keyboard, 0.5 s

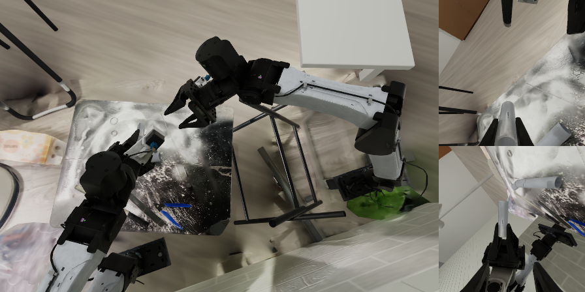R -110 519 195, -82 45 -35, 57 69 -45, 50. L -207 548 157, 4 50 86, 66 64 -40, 20. Camera 749, 0 97 23, 100 0 0

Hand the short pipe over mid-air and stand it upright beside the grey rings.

R> d8 r5 w4 L> a63 f29 w21 k10 q11 l8 x7
